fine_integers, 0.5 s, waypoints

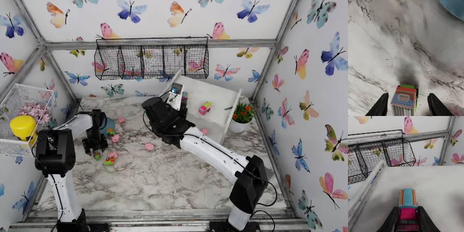R 399 -97 357, 89 -41 -18, -42 -91 -2, 26. L 357 330 29, -13 18 -98, 49 -84 -22, 53. Camera -122 -61 893, 63 -1 -77, -1 -100 0
39882,-9721,35683,21783,-5043,18217,2568,35745,32992,2913,-28273,-7718,1098,5301

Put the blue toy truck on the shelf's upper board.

39457,-10355,35662,21607,-4763,17991,3958,35676,32971,2917,-28251,-7806,1119,2160
